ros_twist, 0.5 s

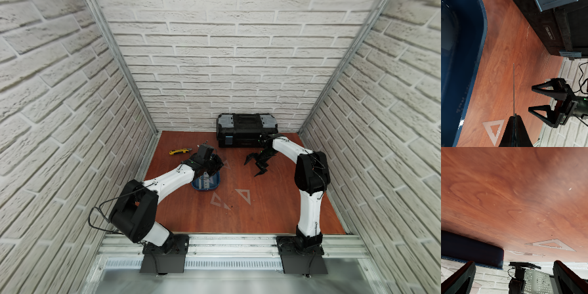R 366 -121 76, -22 52 -83, -78 -60 -17, 83. L 357 54 140, 46 -57 -68, 33 -59 73, 2. Camera -48 65 799, 63 0 -78, 0 -100 1

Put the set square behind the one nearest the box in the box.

right_twist: {linear: {x: 0.000, y: 0.000, z: 0.000}, angular: {x: 0.00, y: 0.00, z: 0.00}}
right_gripper: {position: 0.084}
left_twist: {linear: {x: 0.007, y: 0.120, z: -0.002}, angular: {x: 0.17, y: -0.07, z: 0.21}}
left_gripper: {position: 0.000}
